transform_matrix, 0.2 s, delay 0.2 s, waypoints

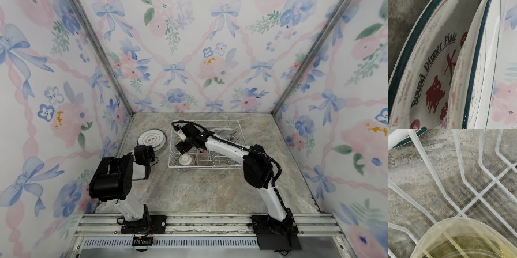R 399 136 92, 41 44 -80, 74 -67 1, 93. L 401 353 45, 88 12 -47, 46 7 88, 5. Camera -49 75 796, 62 0 -78, 0 -100 0
right matrix: 0.533 0.739 0.412 0.399 0.596 -0.673 0.437 0.136 0.600 0.013 -0.800 0.092; gripper: 0.093
left matrix: -0.137 0.460 0.877 0.401 0.991 0.071 0.117 0.353 -0.008 0.885 -0.466 0.045; gripper: 0.005

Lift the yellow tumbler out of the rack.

right matrix: 0.525 0.739 0.422 0.406 0.581 -0.674 0.456 0.136 0.621 0.006 -0.784 0.096; gripper: 0.094
left matrix: -0.138 0.482 0.865 0.396 0.990 0.071 0.118 0.352 -0.004 0.873 -0.487 0.037; gripper: 0.000
